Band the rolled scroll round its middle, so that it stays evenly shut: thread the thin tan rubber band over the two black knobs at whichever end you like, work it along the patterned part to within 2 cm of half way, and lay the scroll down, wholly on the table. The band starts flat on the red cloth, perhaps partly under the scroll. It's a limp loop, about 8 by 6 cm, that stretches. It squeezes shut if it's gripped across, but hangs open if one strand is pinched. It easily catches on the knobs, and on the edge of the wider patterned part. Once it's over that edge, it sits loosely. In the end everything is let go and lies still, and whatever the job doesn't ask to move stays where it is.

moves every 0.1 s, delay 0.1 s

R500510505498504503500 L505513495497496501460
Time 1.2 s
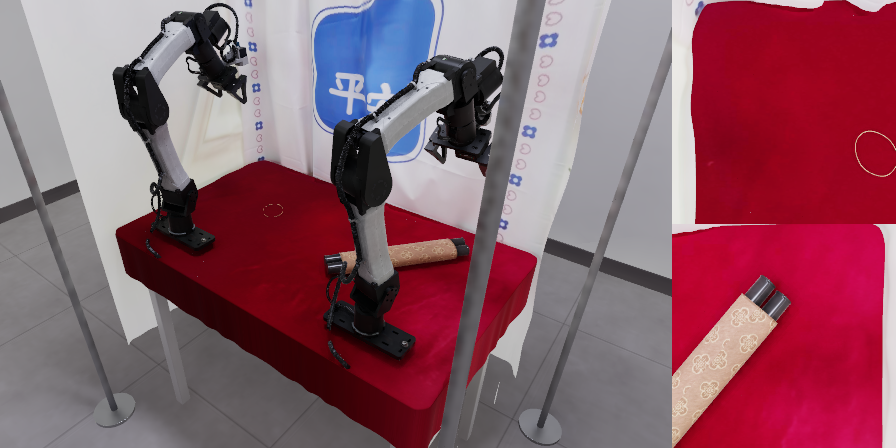C533 R569624494527589537580500440094 L425622599530588538581498441094

R500519511496508506500 L511526491494492502460
R500525514495511508500 L513532489493490502460
R503528516494513509500 L513530490494486502477
R504528515494516508500 L512527491496483501487
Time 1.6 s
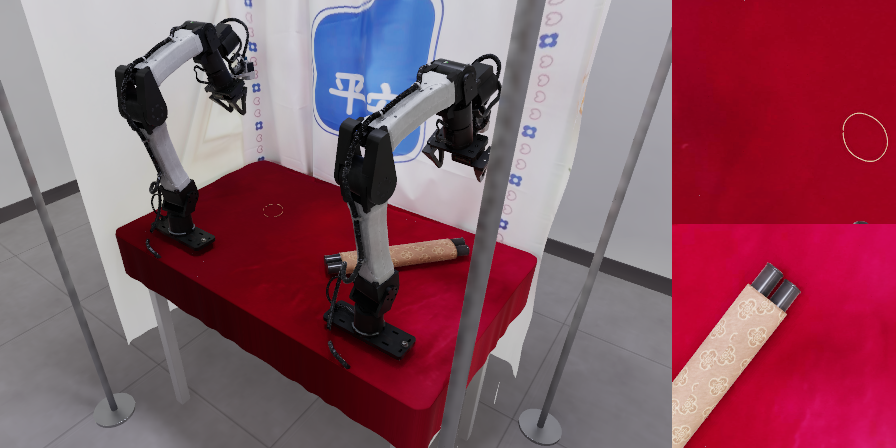C533 R568631498522593531576504435094 L429633595524593528583495445035

R504525514495515507500 L512524492497484501500
R503526514495515507500 L511526492497483501500
R504527515494516508500 L512527493497482501500
R503526514494515507500 L512527493496483501500
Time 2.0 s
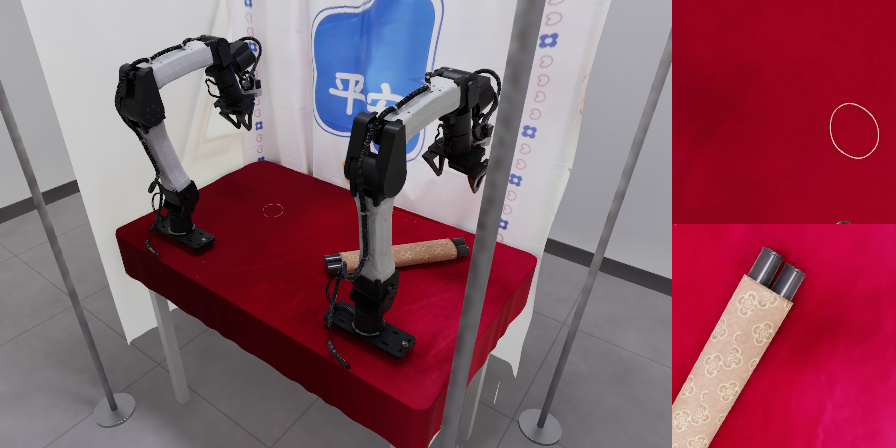C533 R568639502517596523567506426094 L434644591517596524589495455033

R503527515494515508500 L513529493496483501500
R502527515494516508500 L514534493494482502500
R501525514494515507500 L514535493494484503500
R501526515494515507500 L514536493493483503500
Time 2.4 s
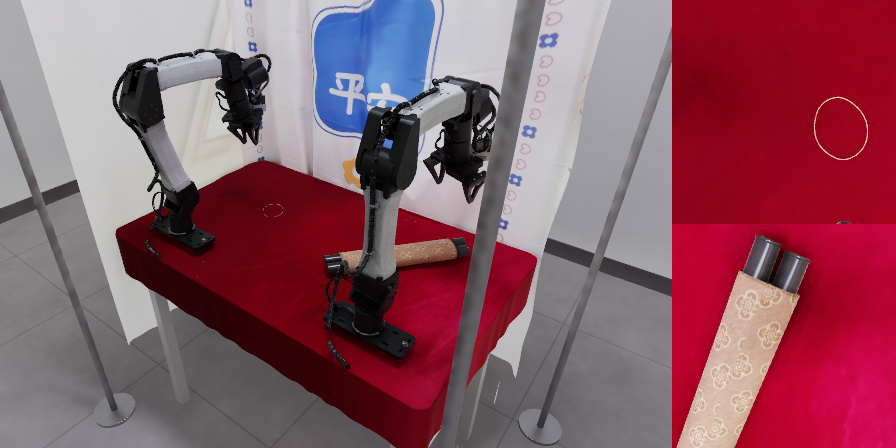C533 R568648507510599514556506417094 L438654586512598518594495468033

R501525515494515507500 L515536492493483503500
R501523514494514507500 L514534492494484503500
R501523516494515508500 L514536491493484504500
R501520517495514507500 L514535490493484503500
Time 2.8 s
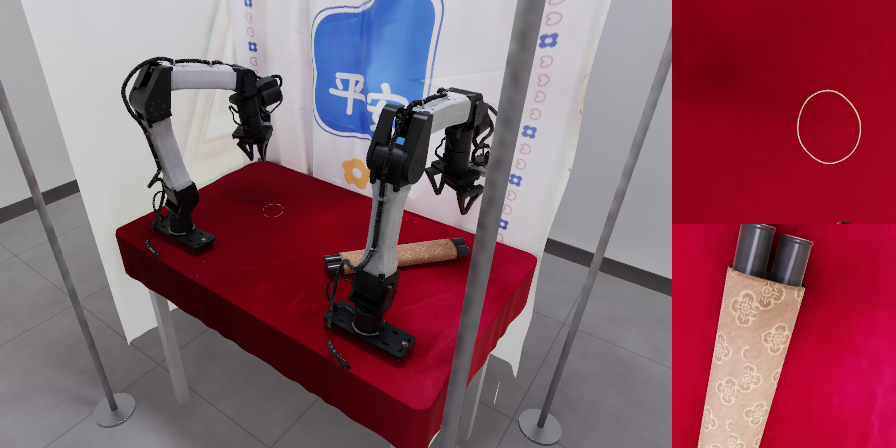C533 R568658511502600505544503410094 L443665583506599511598496481033

R500517517496513507500 L513534490493485503500
R499510513497510505500 L509524492495489502500
R498508512498509505500 L509519492495490501500
R496506511498508505500 L508517491495491501500
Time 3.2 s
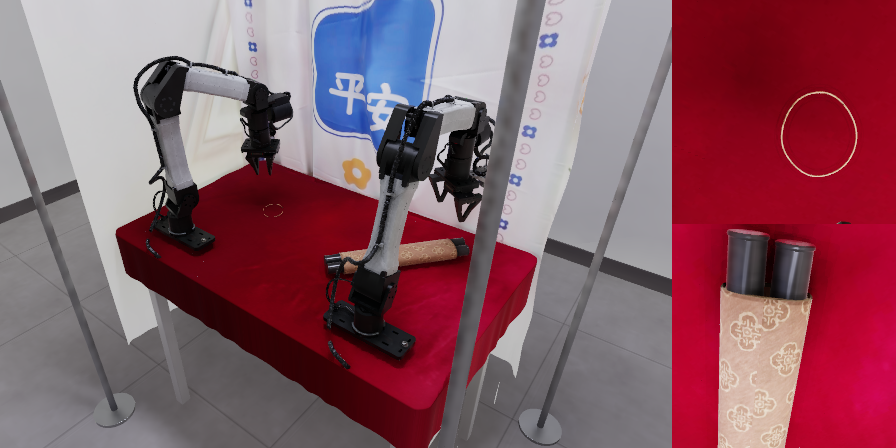C533 R570664514498600500534501406094 L446673582503600507600498492033

R495507510498507505500 L507519489494492502500
R494507509498506506500 L505519489494493503500
R494506508498505505500 L503516490495494502500
R495504508498504505500 L502513491495495502500
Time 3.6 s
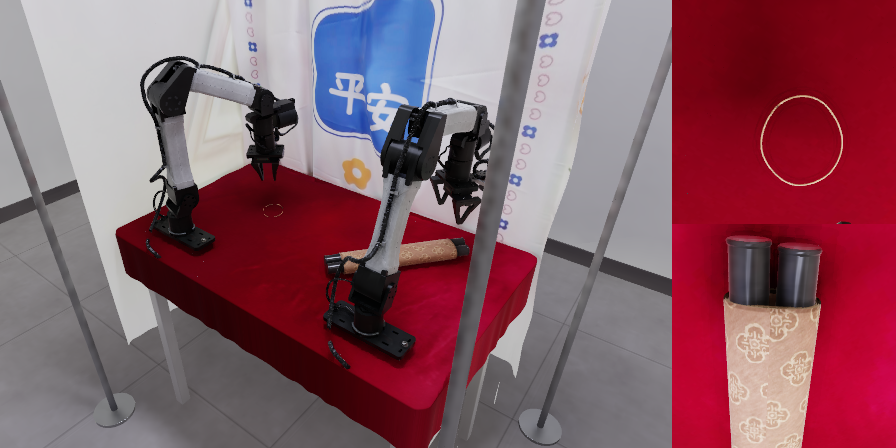C533 R570667516496600499528500404094 L449677581502600505600498498033

R494503507498504505500 L501513491495496502500
R493503506498504505500 L502513491495496503500
R492503504498503505500 L501513490495496503500
R492502504498503505500 L500511490496497503500
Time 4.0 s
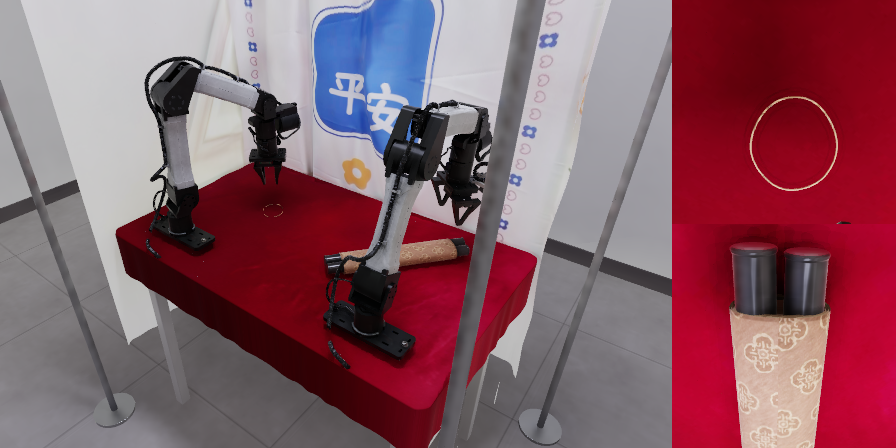C533 R571669518494600498525500403094 L451680580502600502600498501033

R493501503498502504500 L498508492496498502500
R493499503499501504500 L498506493497498502500
R493498502499501504500 L497505493497499502500
R493498502499500504500 L496505493497499503500
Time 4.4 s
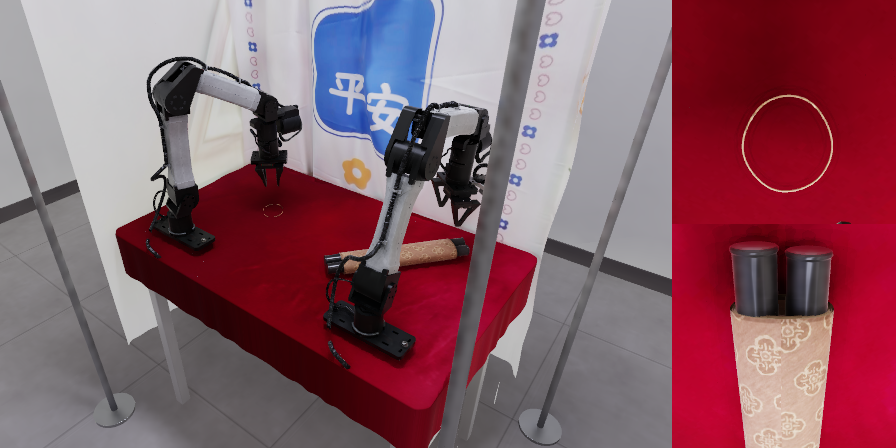C533 R570669518493600498523500403094 L451681580502600502600498502033

R493498501499500503500 L496505493497499503500
R493498501498500503500 L496505493497499503500
R493499501498500503500 L496505493497499503500
R493498501498500503500 L496505493497499503500
R494498501498500503500 L496505493497499503500
R494498501498500503500 L495504493497500503500
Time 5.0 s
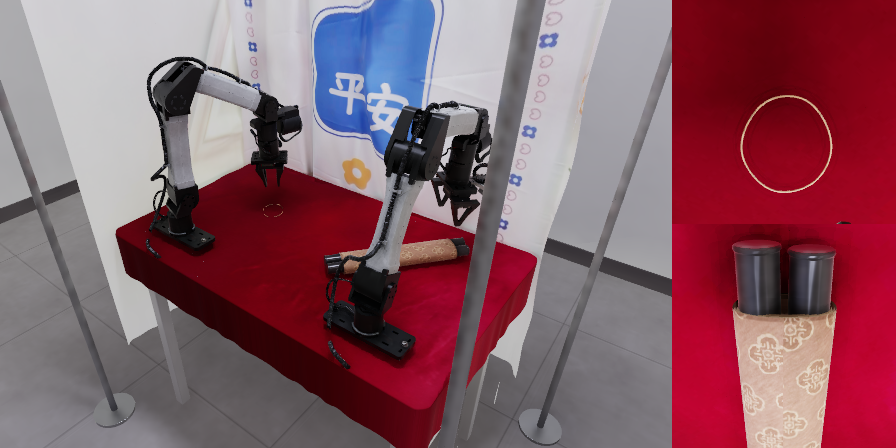C533 R570669519493600498524500403094 L452681580502600502600498503033

R494499500498501503500 L496504494497500503500
R493499500498501504500 L496503494497500503500
R493499500498500504500 L496503494497500503500
R493499500498500504500 L496503494497500502500
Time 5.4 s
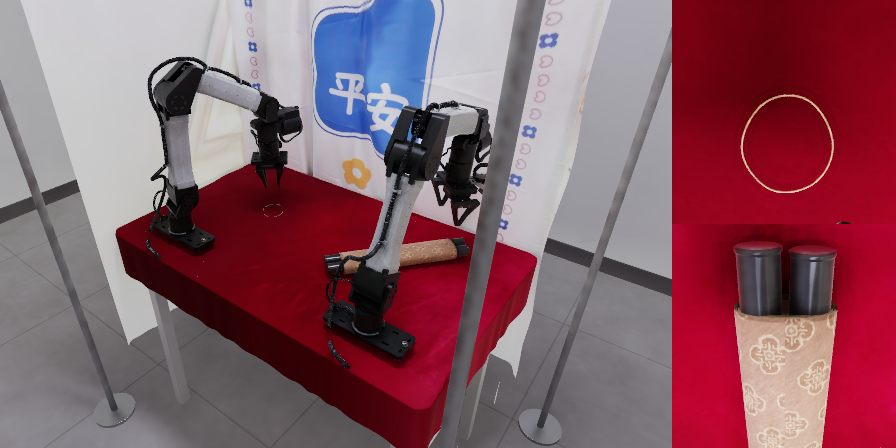C533 R570669519493600498523500403094 L451682579502600502600498503033

R493499500498500504500 L496502494497500502500
R493499500498500504500 L496502494497500502500
R493499500498500503500 L495502495498500502500
R493499500498500503500 L495502495498500503500
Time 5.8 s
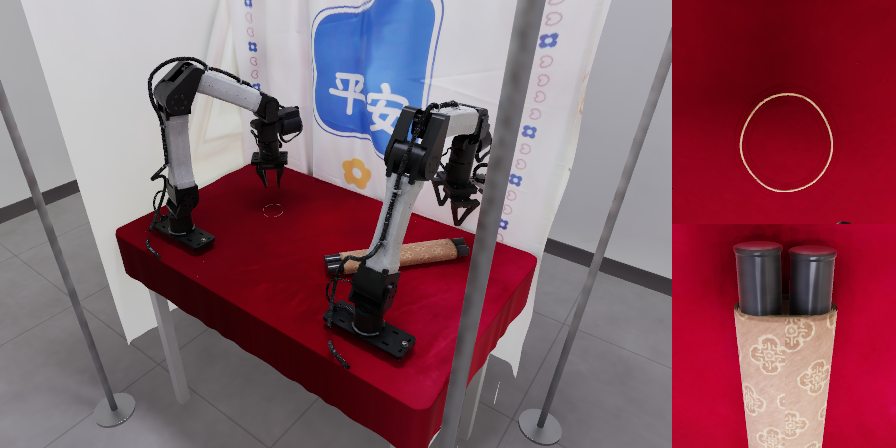C533 R570669519493600498523500403094 L452682579502600501600498503033

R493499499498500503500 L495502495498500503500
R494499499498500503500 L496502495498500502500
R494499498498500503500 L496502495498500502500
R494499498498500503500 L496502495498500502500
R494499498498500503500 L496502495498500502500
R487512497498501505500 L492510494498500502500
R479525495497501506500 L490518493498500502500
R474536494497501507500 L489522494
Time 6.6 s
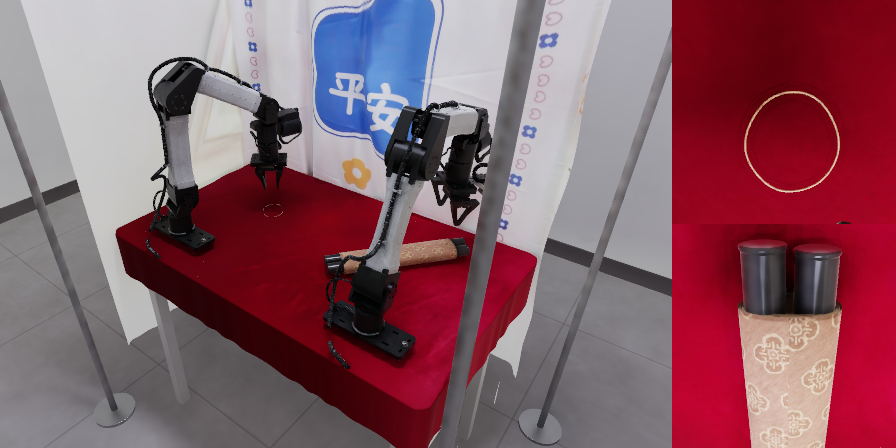C533 R569672518491600497523499403094 L449685577499600499600501503033

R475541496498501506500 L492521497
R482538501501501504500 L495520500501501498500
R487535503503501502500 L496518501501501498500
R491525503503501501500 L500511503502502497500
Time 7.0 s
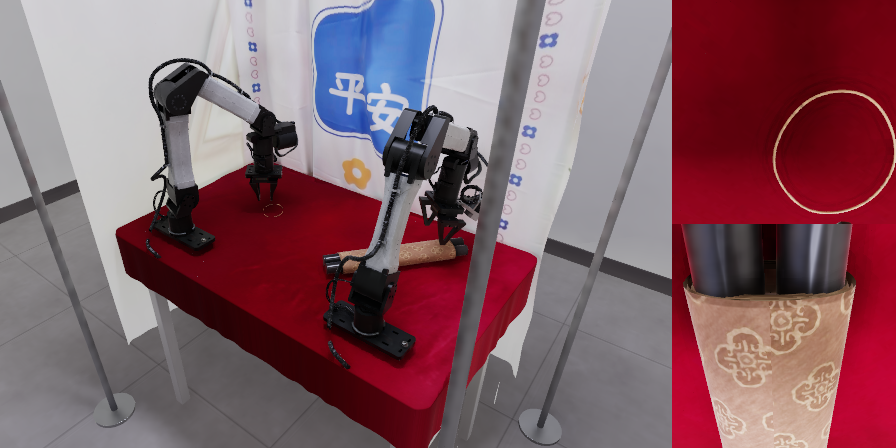C533 R561685516484598493523496403094 L445692575497600498600503503033

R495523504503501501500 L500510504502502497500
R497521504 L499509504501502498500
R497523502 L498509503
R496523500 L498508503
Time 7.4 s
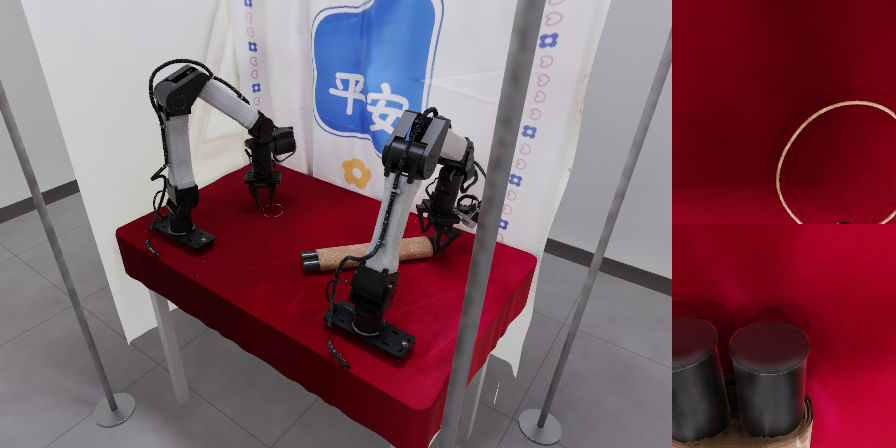C533 R561690517485599496523499403094 L445695575499600499600501502033

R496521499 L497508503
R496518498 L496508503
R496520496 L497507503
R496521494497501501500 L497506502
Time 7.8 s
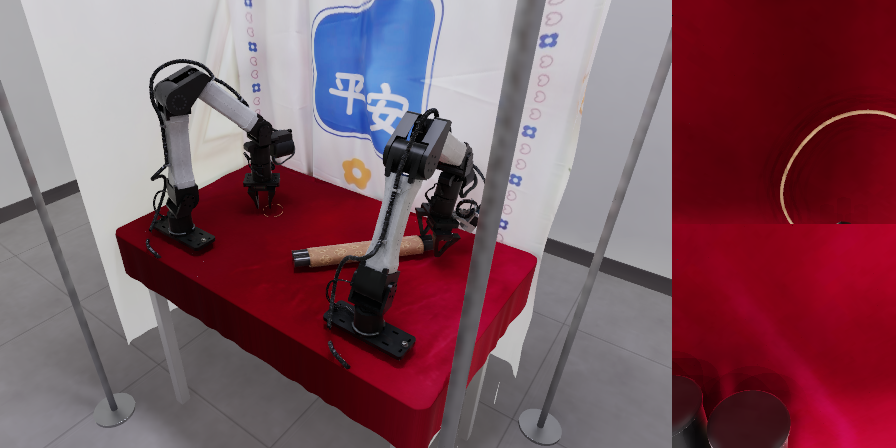C533 R561692519484599499523503403094 L444697575499600499600501502033

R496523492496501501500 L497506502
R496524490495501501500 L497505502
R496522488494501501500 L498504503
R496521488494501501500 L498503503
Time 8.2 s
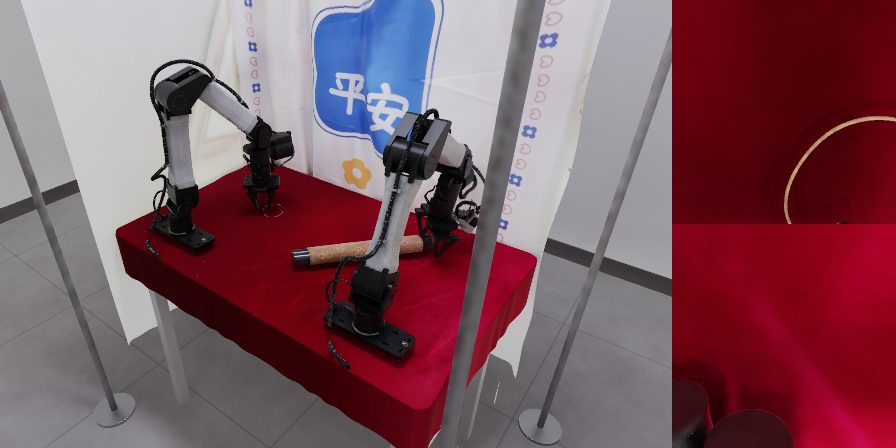C533 R560693520484599501523505403094 L444699574500600499600500502033

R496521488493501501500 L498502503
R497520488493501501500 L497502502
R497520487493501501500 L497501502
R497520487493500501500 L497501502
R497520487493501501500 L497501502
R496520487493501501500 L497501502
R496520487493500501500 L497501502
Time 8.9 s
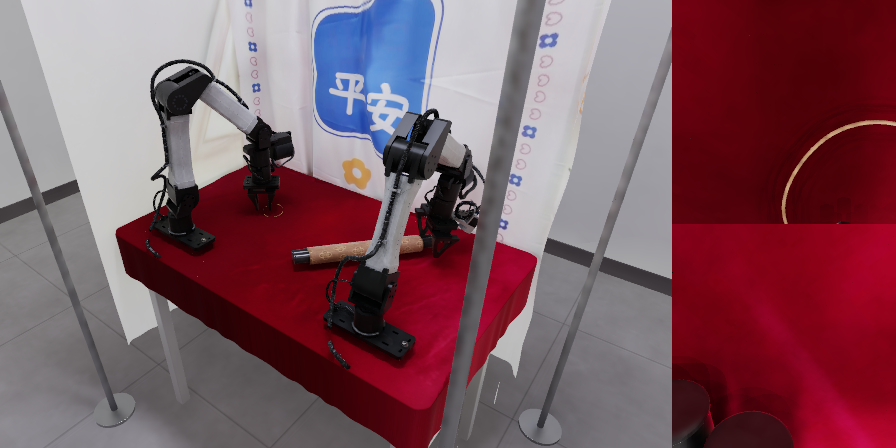C533 R560694520484599502523506403094 L444699575500600499600500502033

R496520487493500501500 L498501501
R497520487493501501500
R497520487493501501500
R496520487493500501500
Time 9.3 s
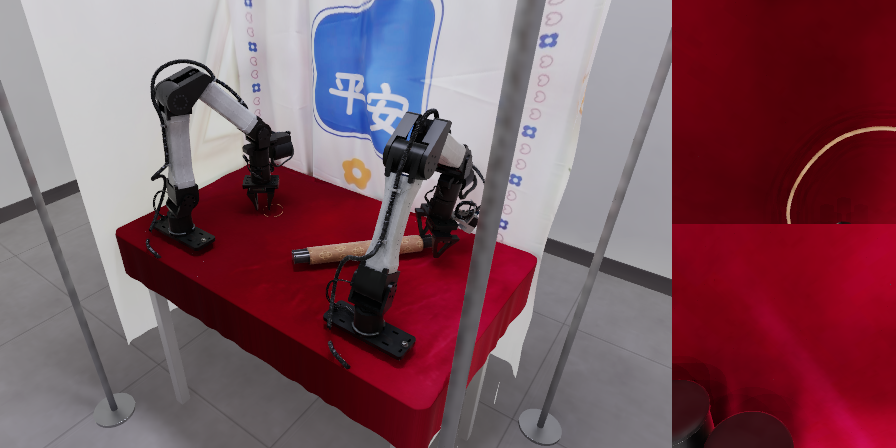C533 R560694520484599502523506403094 L444699575500600499600500501033

R500500500500500500500 L500500500
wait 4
R501492499
R500482499
R496474500
R492468499
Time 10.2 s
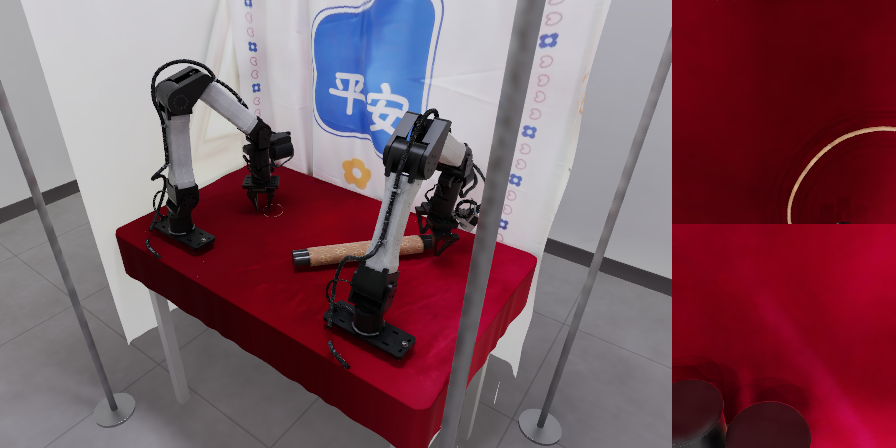C533 R561692521484599502523506403094 L444699575500600499600500501033

R479470498497501500500
R470471498496501500500
R468474498496501500500
R479478496497502499500
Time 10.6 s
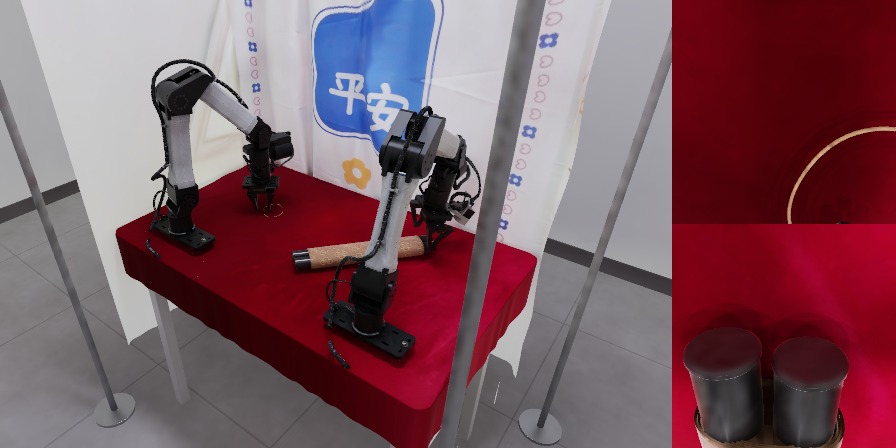C533 R553687522482598499524503403094 L444699575500600499600500501033

R485481495497503499500
R487481495498503498500
R486481495498502498500
R486481496
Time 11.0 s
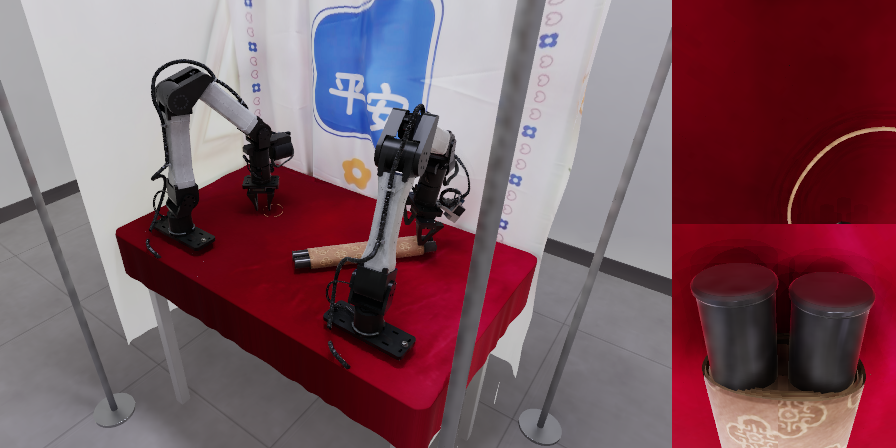C533 R549686523482598497523501403094 L444699575500600499600500501033

R489482495
R490484494498502498500
R490484494498502498500
R490484494
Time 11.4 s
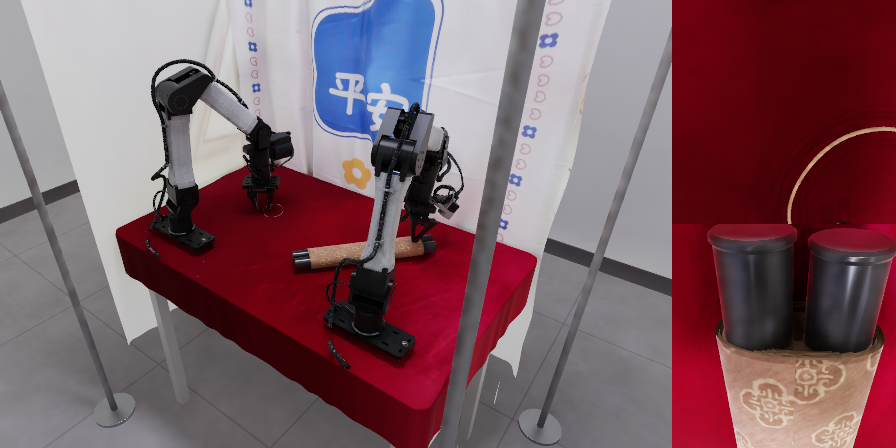C533 R545685523482598496522500402094 L444699575500600499600500501033

R492484494
R495485494
R498486493
R499487493
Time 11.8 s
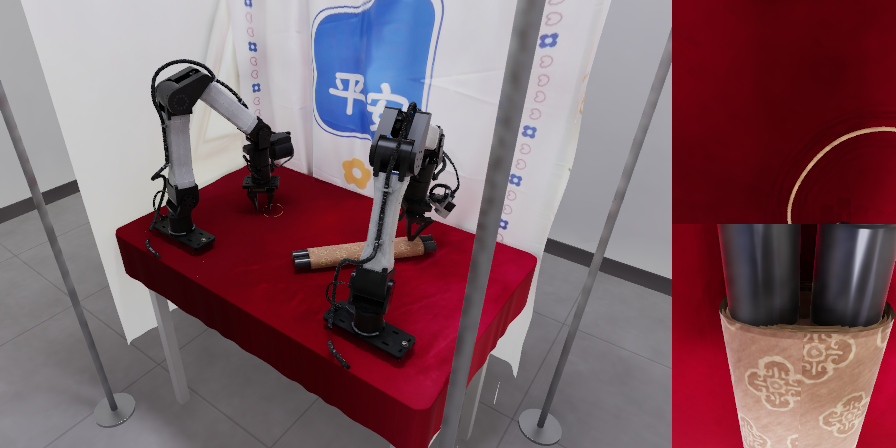C533 R544684523482598496521500402094 L444699575500600499600500501033

R499487493
R499487493
R499487493
R499487493
R499489494
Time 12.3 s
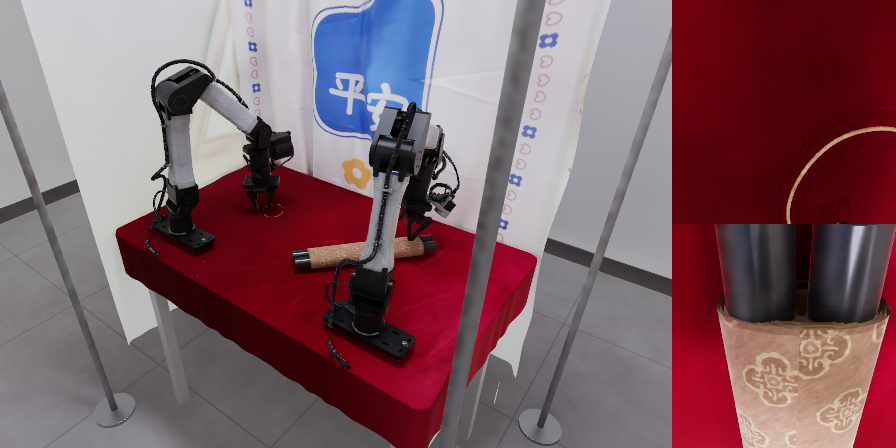C533 R544682523483598496521500402094 L444699575500600499600500501033

R499493496
R499498497
hold
hold
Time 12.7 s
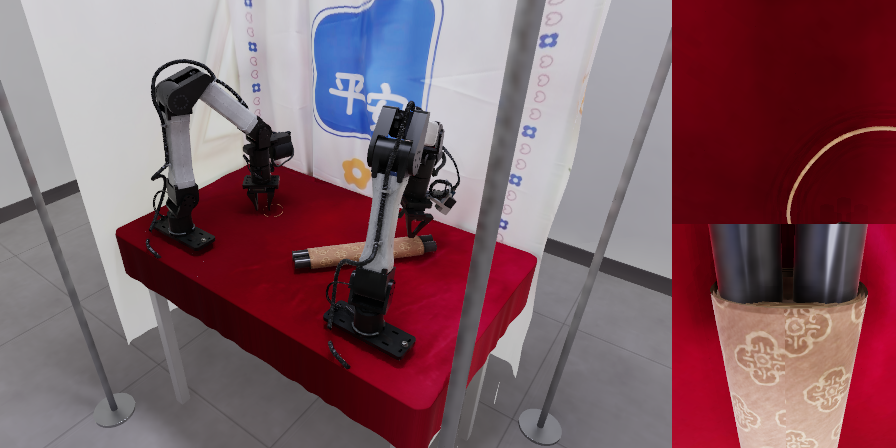C533 R544681522484599496521499402094 L444699575499600499600501501033

hold
R493513498 L500502500
R487525496 L500503500
R487528496 L500504500
R493530501 L500504500
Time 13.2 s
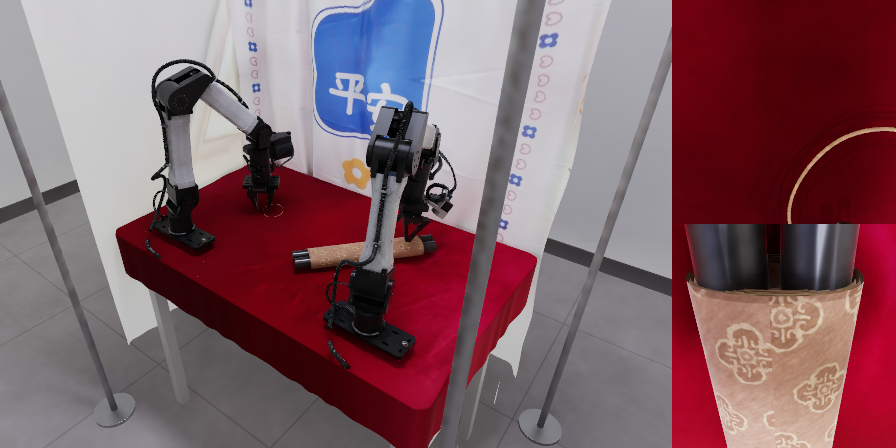C533 R540685518483598491522495403094 L444699575499600499600501501033

R500526507504500499500 L501505500
R502527508504500499500 L501505501
R502522507503500499500 L501505501
R501522506 L501505501
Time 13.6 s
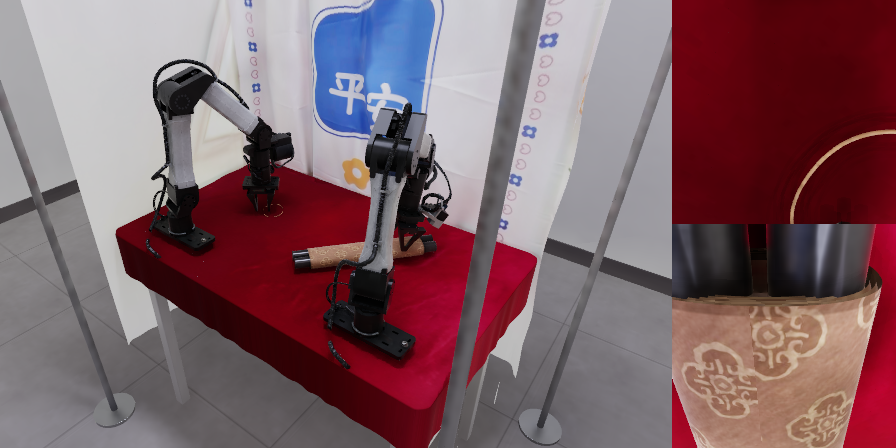C533 R539690519484598494522498402094 L443700575498600498600502501033

R501523505 L502505501
R501524503 L501505501
R501525502 L502505501
R500526502 L502505501
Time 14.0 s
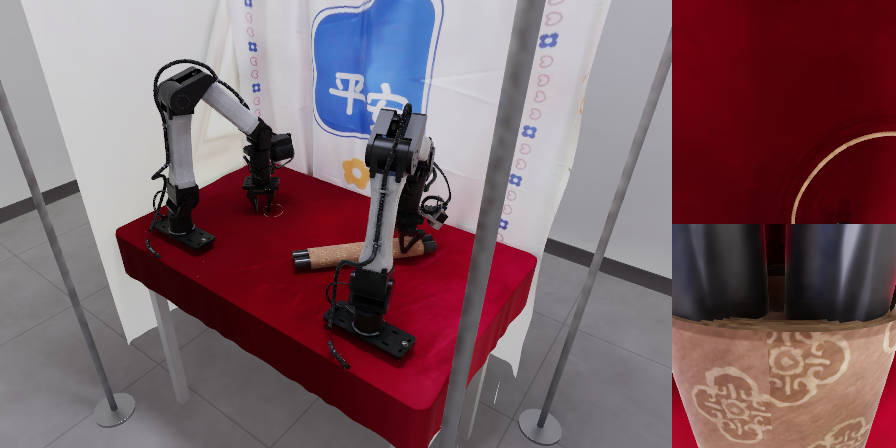C533 R540692520484599496522500402094 L443700575498600498600502501033

R500527501 L502506501
R500526501 L502506501
R500523500 L501506501
R500520500 L501505501
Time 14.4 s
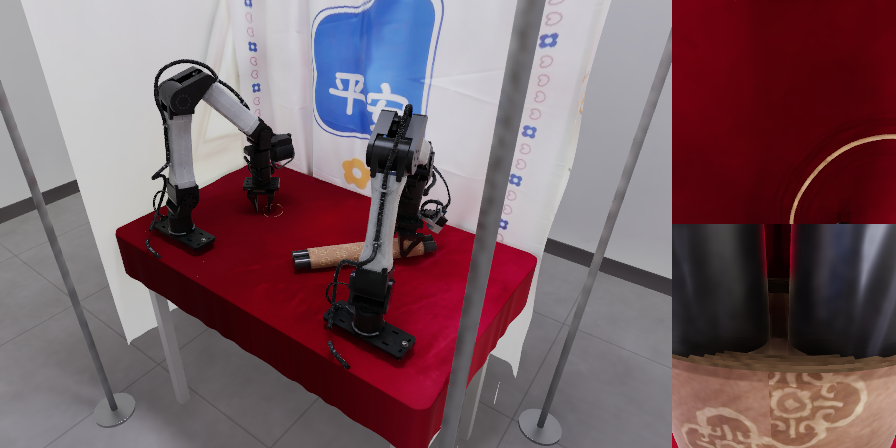C533 R540694520484599496522500402094 L444700575498600498600502501033

R500517500 L501505501
R500517500 L501505500
R499517499 L501505500
R499517499 L501505500
R499517499 L501505500
R499517499 L501505500
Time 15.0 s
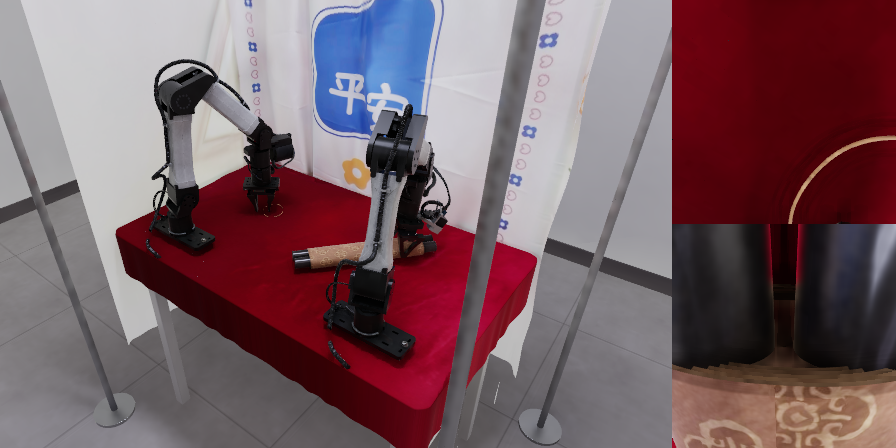C533 R540695520485599497522500402094 L444700575499600498600501501033

R499517499 L500505500
R499514499 L498504498
R500508500 L498503498
R501502501 L498503498
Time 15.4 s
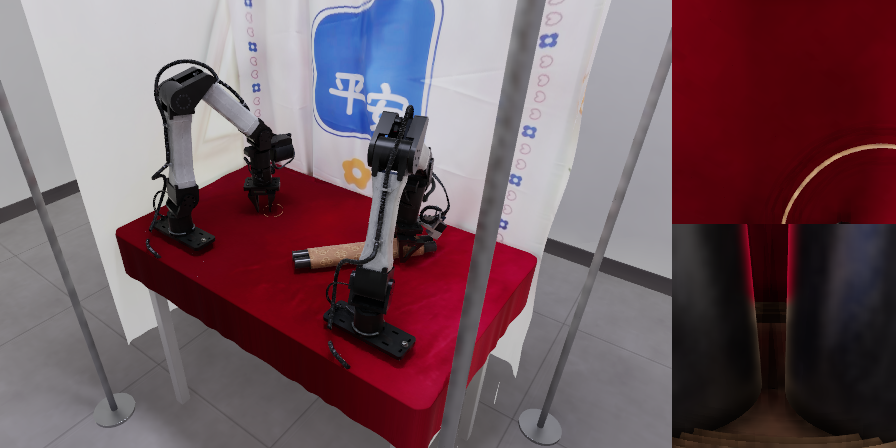C533 R539699520484599494522498402094 L444701576500600499600500501033

L498503498
L498503498
L498503498
L498503498
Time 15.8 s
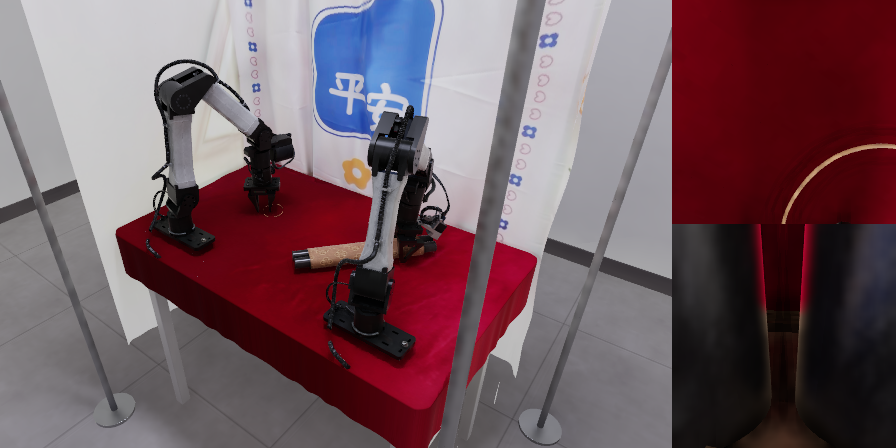C533 R540699520484599495522499402094 L444701576500600499600500501033

R500500499500500501460 L499502499500500500467
R500500499500500501460 L499502499500500500467
R500500499500500501460 L499501499500500501488
R500500499500500501460 L500501499
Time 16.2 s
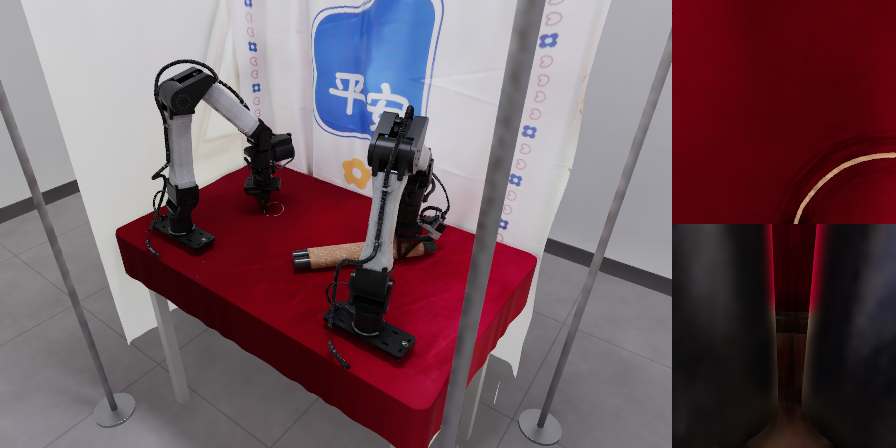C533 R540699520484599495522499402064 L445701576500600499600500501002

R500500499500500501460
R500500499500500501460
hold
hold
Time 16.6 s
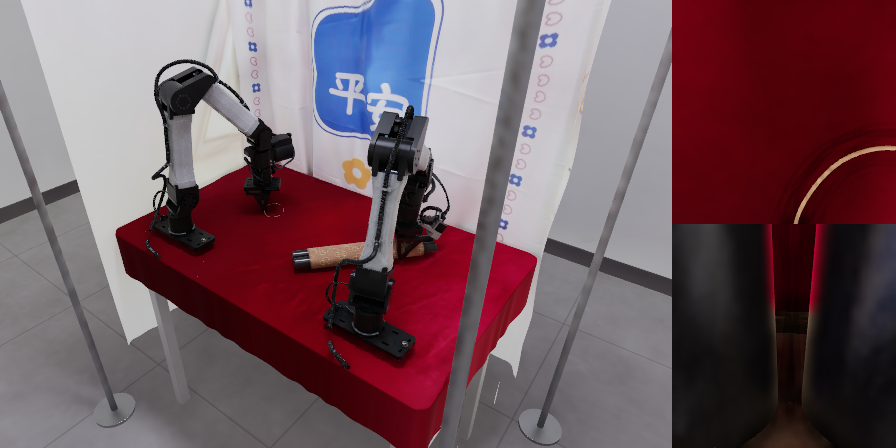C533 R540699520484599495522499402064 L445701576500600499600500501002

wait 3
L500480495500500501509
L502460489
L504440484
L505426483
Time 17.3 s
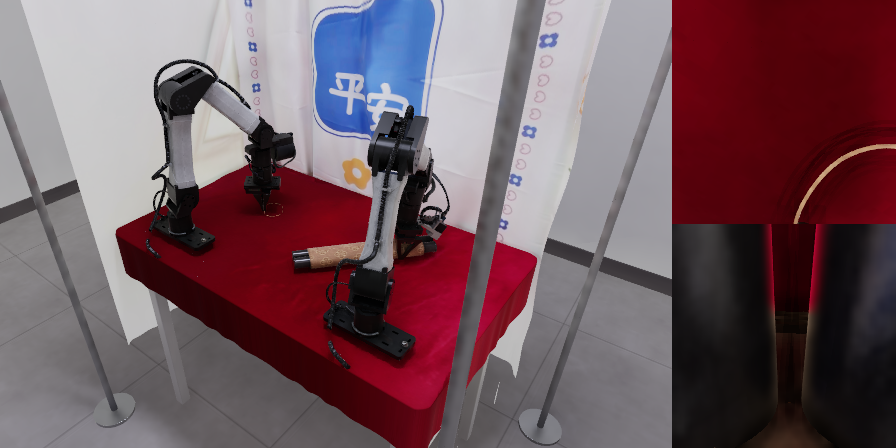C533 R540699520484599495522499402064 L446695574499600498600501500002

L499443486
L491467488499497502500
L487486490498497503500
L490489493
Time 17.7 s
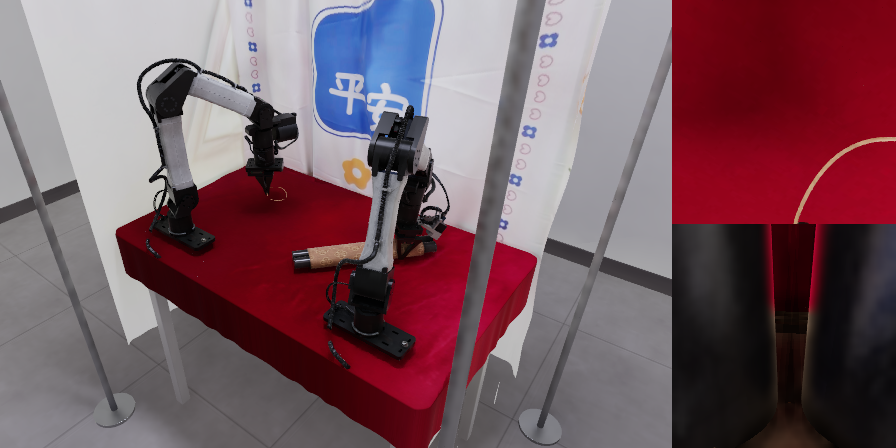C533 R540699520484599495522499402064 L448683571500600499600500501002

L494489496
L496489497
L497489497
L497490497
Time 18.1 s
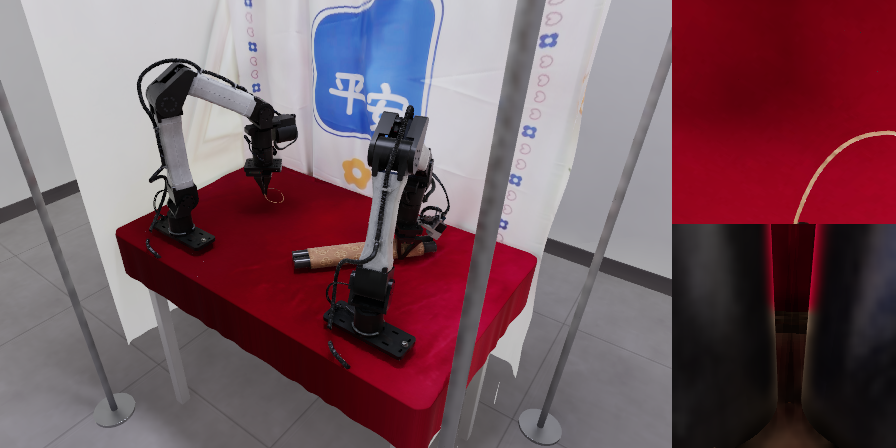C533 R540699520484599495522499402064 L447683571499600498600501501002

L497489498
L497489498
L497489497
L497489498
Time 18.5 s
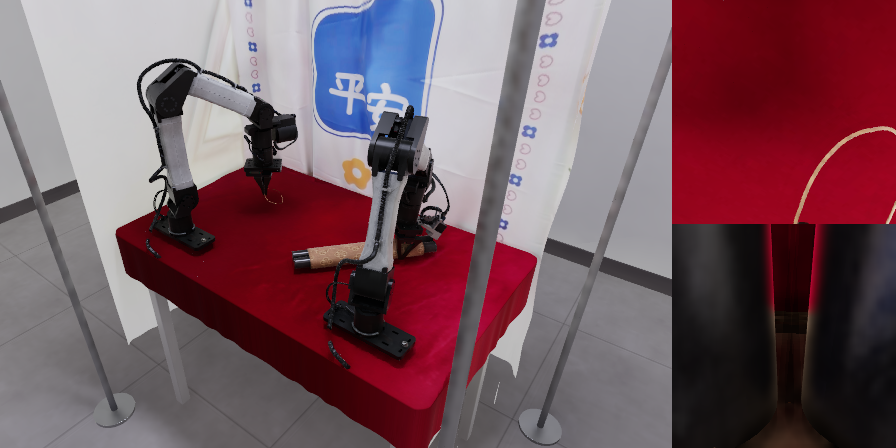C533 R540699520484599495522499402064 L447683571499600498600501501002

L497489498
L497490498
L497489498
L497490497
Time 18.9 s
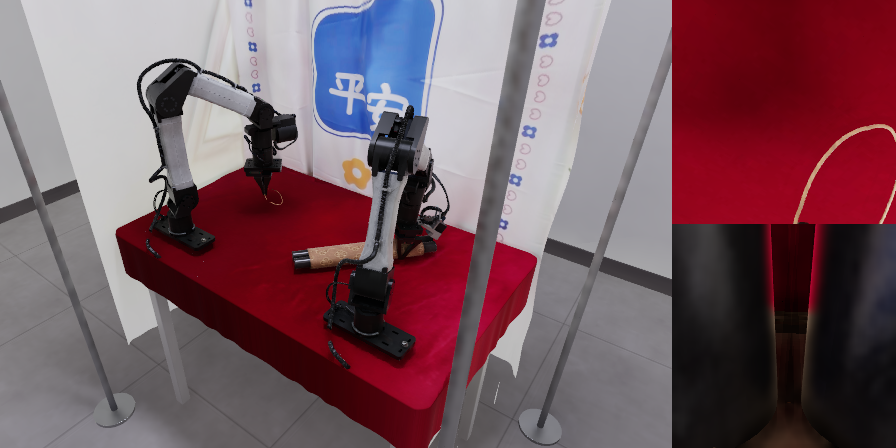C533 R540699520484599495522499402064 L447683571499600498600501501002

L497489497
L497489498
L497490498
L497489498
R500485500 L500488493502500496500
R500470500 L504487489503501494500
R500455500 L507486485504502491500
R501456503 L504489488504501492500
R502448513506504494490 L506490487504501490500
